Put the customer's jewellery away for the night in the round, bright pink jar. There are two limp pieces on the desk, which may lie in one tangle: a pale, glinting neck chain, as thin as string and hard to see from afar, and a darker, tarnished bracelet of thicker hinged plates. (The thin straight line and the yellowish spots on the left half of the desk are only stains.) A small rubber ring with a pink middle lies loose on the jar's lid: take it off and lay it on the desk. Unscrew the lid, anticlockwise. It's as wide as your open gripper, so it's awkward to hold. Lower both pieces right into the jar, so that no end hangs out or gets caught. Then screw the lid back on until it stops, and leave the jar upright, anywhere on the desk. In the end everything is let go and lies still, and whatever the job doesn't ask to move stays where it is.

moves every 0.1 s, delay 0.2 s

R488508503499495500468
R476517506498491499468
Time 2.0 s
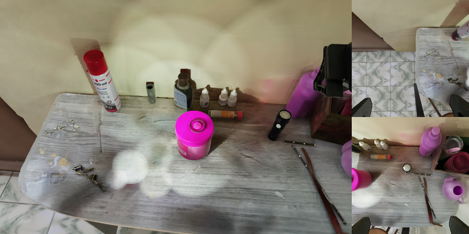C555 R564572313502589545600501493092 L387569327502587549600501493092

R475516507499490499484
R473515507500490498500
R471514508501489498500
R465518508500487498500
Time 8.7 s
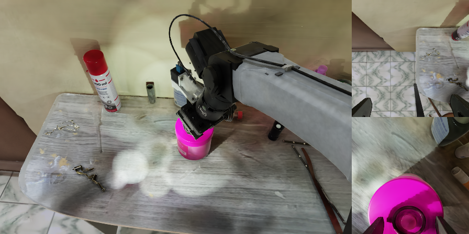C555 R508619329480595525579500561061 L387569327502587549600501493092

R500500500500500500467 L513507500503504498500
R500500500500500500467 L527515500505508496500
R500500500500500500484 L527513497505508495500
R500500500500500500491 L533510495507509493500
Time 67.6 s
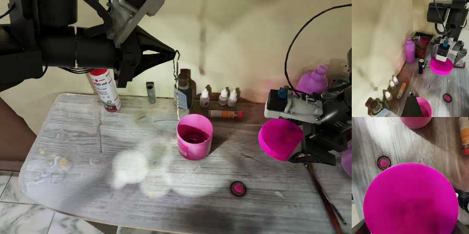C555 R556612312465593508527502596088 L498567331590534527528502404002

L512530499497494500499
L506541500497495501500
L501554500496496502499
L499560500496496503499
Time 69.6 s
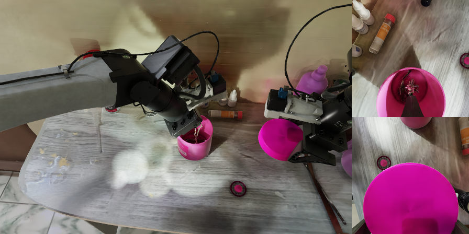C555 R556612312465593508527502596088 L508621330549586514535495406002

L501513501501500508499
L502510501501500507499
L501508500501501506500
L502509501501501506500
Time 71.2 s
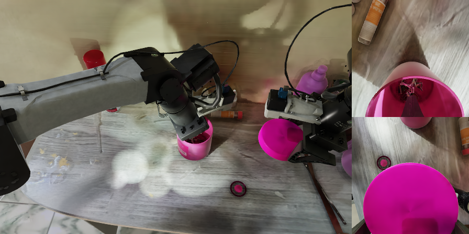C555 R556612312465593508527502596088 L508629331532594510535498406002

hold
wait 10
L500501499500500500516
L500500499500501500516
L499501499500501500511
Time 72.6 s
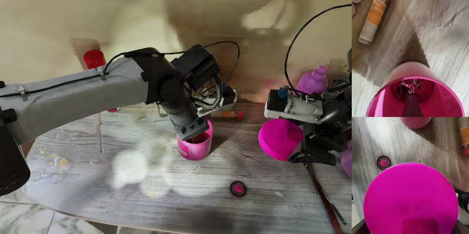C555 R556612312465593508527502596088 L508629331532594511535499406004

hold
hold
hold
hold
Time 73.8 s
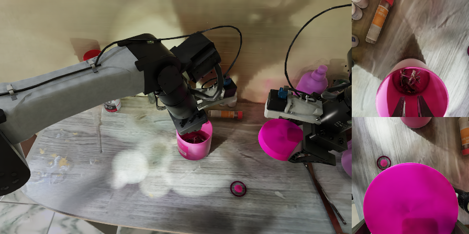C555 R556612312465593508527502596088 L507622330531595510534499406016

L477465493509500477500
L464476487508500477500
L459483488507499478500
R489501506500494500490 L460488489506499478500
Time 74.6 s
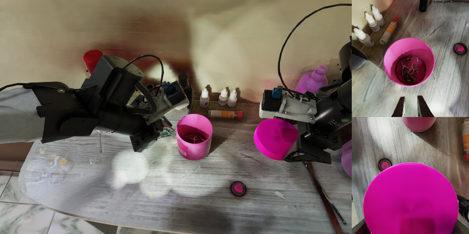C555 R552612314464593505521503598088 L492615324567570526534502406016

R474502519502483499490 L492515497501501486500
R471502521501481499490 L501517502503500482500
R474502518501484499490 L500518501501500487500
R475503517500484498490 L497535499496499491500
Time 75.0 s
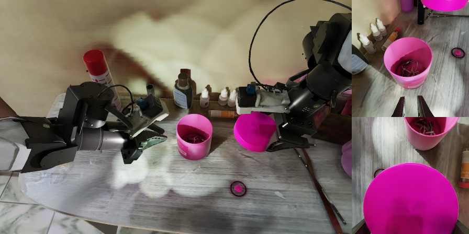C555 R542613320464593500503501600088 L489617322581550531533505406016

R476502516501484498490 L499530503498499489500
R475502517501483498490 L499529504498499488500
R483503511500488498490 L496526503496499494500
R487503510500490498490 L496522503496499495500
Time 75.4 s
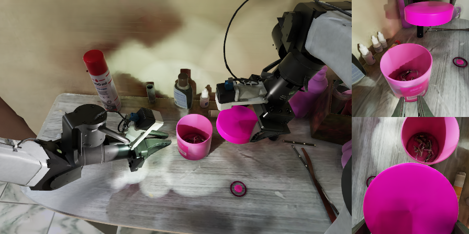C555 R534613325464593494486501599088 L491624322588534533533505406016

R488502510500491498490 L499513505498499493500
R487502510500490498490 L498515505498499494500
R488503508500491498490 L497518504497499496500
R490503507500492498490 L497514505497499496500
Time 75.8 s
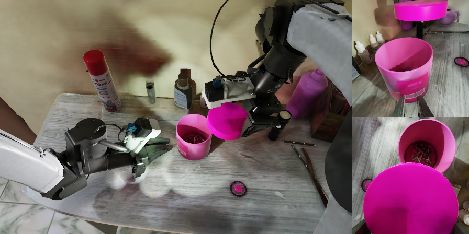C555 R529613328465593491476501597088 L492630322591526533533504406016

R491503507500493499490 L497512505497499496500
R491504507500493499490 L497511505498499496500
R491504507500493498490 L497512505498499496500
R491503506500494498490 L497511505497499497500
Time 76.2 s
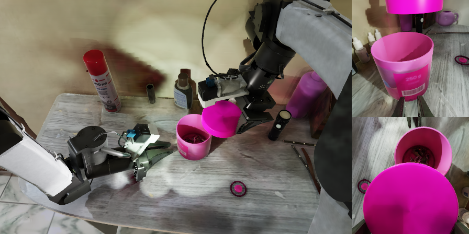C555 R526614330466593489470501596088 L492633322592521533533503406016

R494503504500495498490 L497508505497499499500
R497503503500496498490 L497503506497499499500
R498503502500497498490 L498500506
R498503502 L498500506
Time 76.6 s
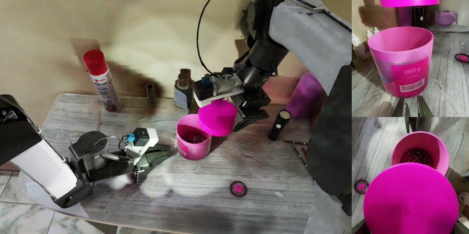C555 R524614331466593488467500594088 L492636322593519533533502406016

R498503502 L498500507
R498503502 L498500506
R499502501 L500500504
L501499502
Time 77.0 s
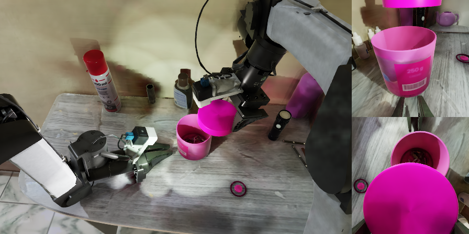C555 R524614332468594487465501594088 L491636323592519533534501406016

L502498502
L502498502
L502498502
hold
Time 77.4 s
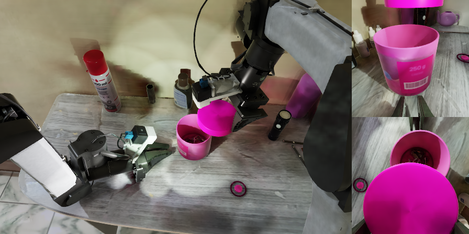C555 R524615332468594487465501593088 L491636323592519533534499406016

hold
hold
hold
R488500500500495501490 L500500500500499500540
R476501499499489501490 L500500500500499500540
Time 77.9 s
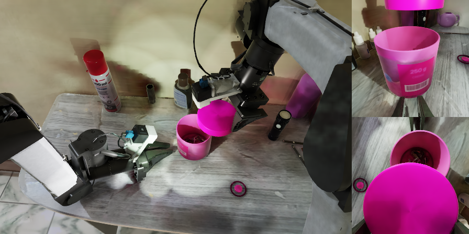C555 R524615332469594487464501593088 L491636323593519533534500406016

R467502499500485501490 L500500500500499500540
R465502499500484501490 L500500500500499500537
R476506499500489501490 L509502504501500497526
R486511500500493501490 L519505509502500495508
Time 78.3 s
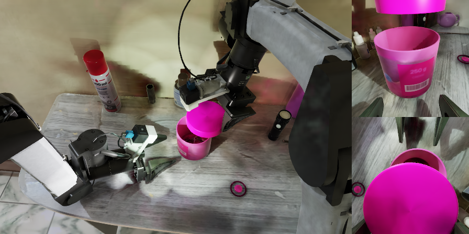C555 R516615332470594483454502589088 L491636323593519533534500406075

R495513501500497501490 L525507510501500495500
R499513500 L523505508500500496500
R500513498 L522500503500500497500
R501514495 L519499501500500497500
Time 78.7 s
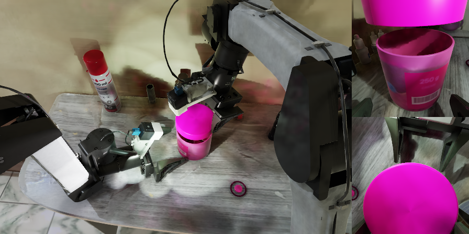C555 R511617332471594481447501585088 L496638328593514534534500406092

R501513494 L516500500
R501512494 L513503499
R501514494 L509503498
R501516494 L506503497
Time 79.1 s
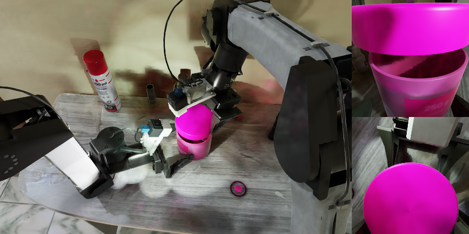C555 R511618333471594482446500584088 L502637329594510534534500406092

R501517494 L504504497
R501518495 L503503496
R501515495 L503503496
R501512494 L503503496
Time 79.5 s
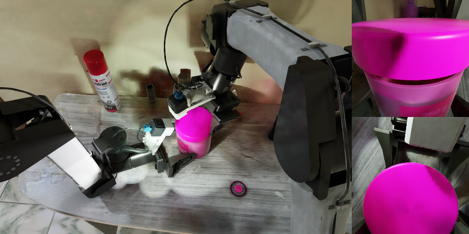C555 R511620332471594482446500584088 L503637330593509534535499406092

R502509494 L503502496
R502509494 L502501497
R501509494
R501506495
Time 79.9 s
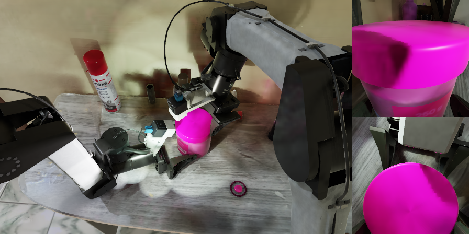C555 R511622332471594481446500584088 L503637329593510534534499406092

R501503497
R500501498
hold
hold
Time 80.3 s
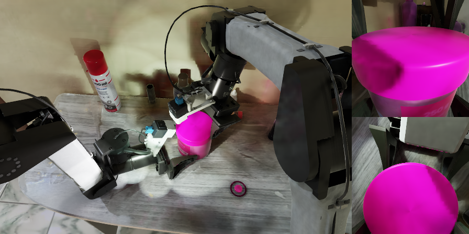C555 R511624332471594480446501584088 L503637329593511534534499406092

L500500500501501500460
L500500500501501500460
L500500500501500500460
L500500500501500500460
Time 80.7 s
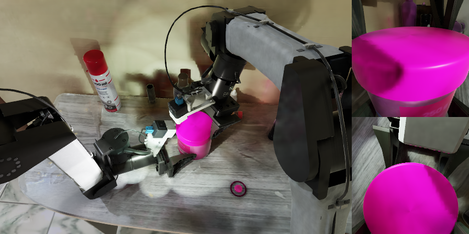C555 R511624332471594480446501584088 L503638329593511534534499406081

L500500500501500500460
L500500500501500500460
hold
hold
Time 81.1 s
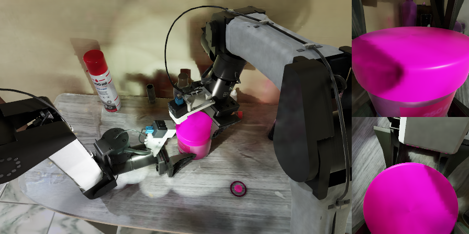C555 R511624332471594480446501584088 L503638329593511534534499406079

R501500498500509500490
R501500497500517500490
R502500494498525500490
R502500494497529499490
R502500494496530499490
R502500494496531499490
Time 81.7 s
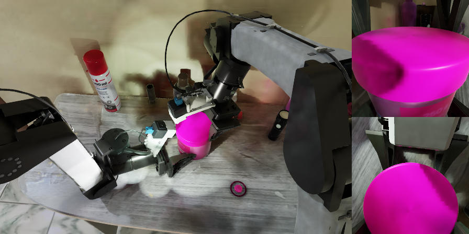C555 R511624331468594487458498591088 L503638329594510534534500406079

R502500494496532500490
R501501494496533500490
R501501494496533500490
R500501495496533499490
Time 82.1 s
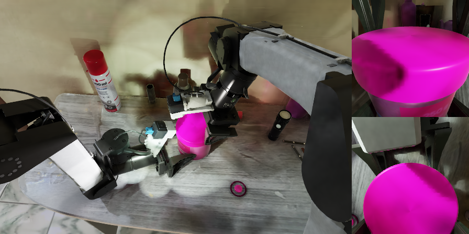C555 R512624329465594496485498599088 L503637329594510534534501406079

R500501495496533499490
R500501495496533498490
R499501495496533498490
R499501495497533498490
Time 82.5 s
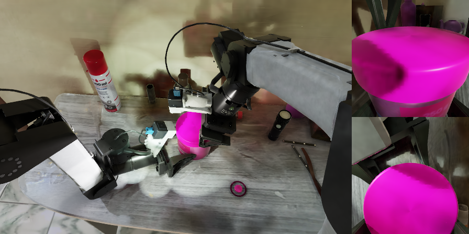C555 R512624328464593506514499599088 L503637329594510534534501406079

R499501495497534498490
R499501495497533498490
R499501495497530498490
R499501496497527499490
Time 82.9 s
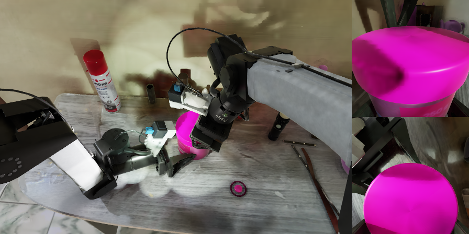C555 R511624327468594515543500590088 L503638329594510534534500406079

R499501496498525499490
R499501496498524499490
R499501496498524499490
R499501497498524499490
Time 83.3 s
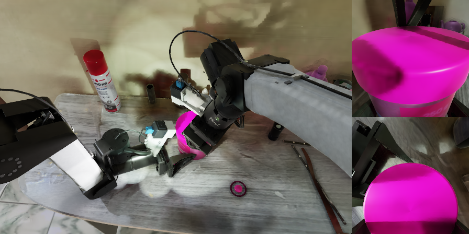C555 R511624326473594521563500578088 L503638329593510534534499406079

R499501497498524499490
R499501497499524499490
R499501497499520499490
R500500500500500500490 L500500500500500500490
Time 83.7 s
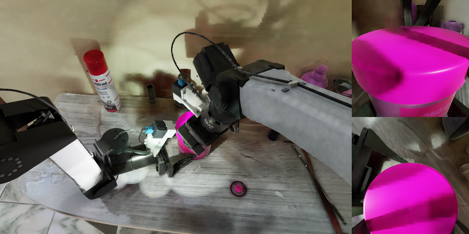C555 R510624325478594525574499567088 L503638329594510533533499406079

R500500500500500500490 L500500500500500500490
hold
hold
R500500500500501500514 L500500500500500500514
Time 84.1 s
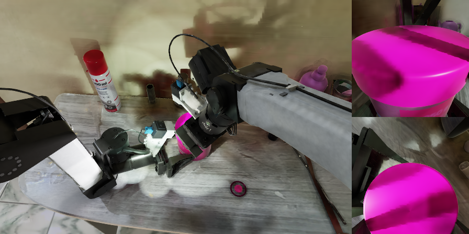C555 R510623324480594527575498566088 L503637328594510531532500405079

R500500500500500500505 L500500500500500500514
R500500500500500500505 L500500500500500500512
R499497503
R499496504
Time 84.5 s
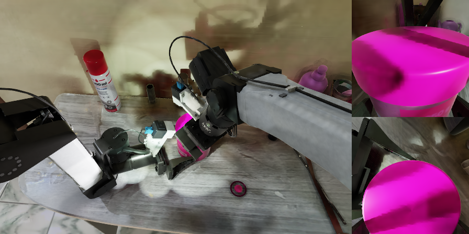C555 R510624323480595525575498566091 L503638328594510531532499405092

R499496504
R502486500 L491495496499499501500
R505478497 L483491493499499503500
R504475498 L482489493
R503467504506501503500 L483480496501499500500
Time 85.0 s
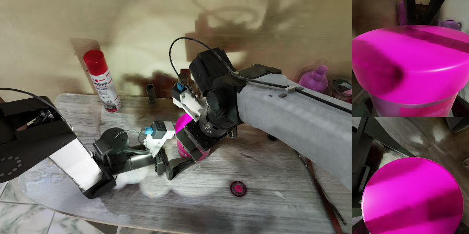C555 R511625322481596523575499566091 L502639327594512531532499405092

R502464506507501503500 L485481497501499500500
R502465505507500503500 L484483497
R503468506507500503500 L485483500501499500500
R503471506507500502500 L485485501
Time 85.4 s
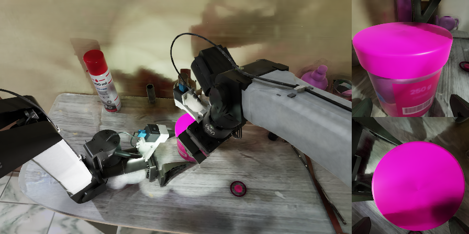C555 R512621319482596521575500566091 L498637324594516531532498405092

R504472506506501502500 L486485501501499500500
R504472506506501502500 L487486500
R504472506507501502500 L487485500501500500500
R504474507507501502500 L488486500
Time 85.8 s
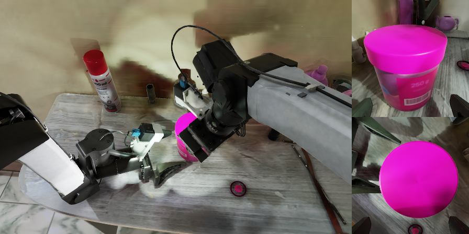C555 R512618318481596520575500566091 L495635323593517532533497406092

R503476507507501502500 L491488500
R503479508506501502500 L494489500
R503480508506501502500 L494491500
R503481508506501502500 L494491500
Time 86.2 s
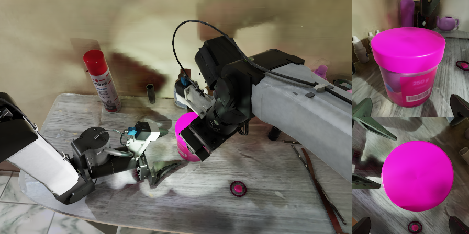C555 R513616318481596521575500566091 L493634323593518533534498406092

R502481507506500502500 L494491500
R501484506505500502500 L496492501
R501490503503500501500 L498496500
R501497501
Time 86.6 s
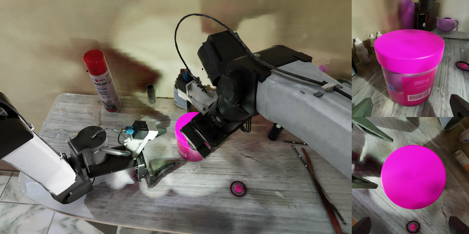C555 R513613319480595525575499566091 L492632324593517533534498406092

hold
hold
hold
hold
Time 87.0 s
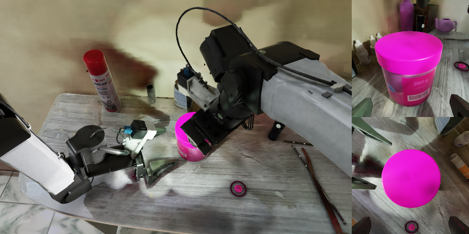C555 R513611320479594526575498566091 L492632323593517532533498406092

hold
hold
hold
hold
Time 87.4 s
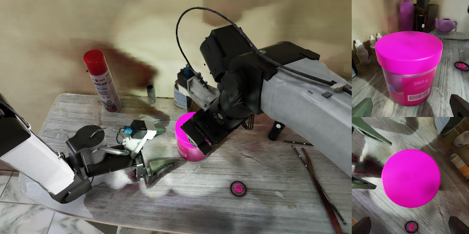C555 R513611320479594526575498566091 L492632323593517532533498406092

hold
hold
hold
hold
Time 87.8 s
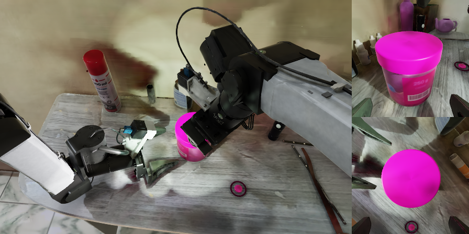C555 R513611320479594526575498566091 L492632323593517532533498406092

hold
hold
